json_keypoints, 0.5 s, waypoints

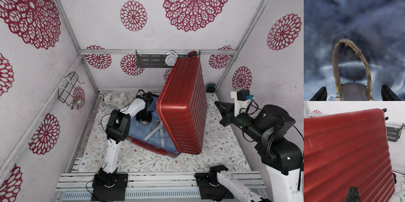R 207 -216 479, 88 44 -18, 44 -90 0, 0. L 375 114 57, -1 1 -100, -14 -99 0, 70. Camera -128 71 891, 65 -2 -76, -1 -100 1
{"right": {"points": [101.5, -268.0, 500.3, 202.9, -206.6, 479.1, 211.8, -224.6, 479.1]}, "left": {"points": [375.9, 113.5, 176.8, 368.8, 69.8, 56.6, 381.2, 158.6, 57.1]}}

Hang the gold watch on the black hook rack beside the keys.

{"right": {"points": [101.3, -267.8, 500.5, 202.7, -206.4, 479.4, 211.6, -224.4, 479.4]}, "left": {"points": [377.2, 111.8, 173.5, 373.6, 93.2, 53.5, 378.9, 131.5, 53.6]}}
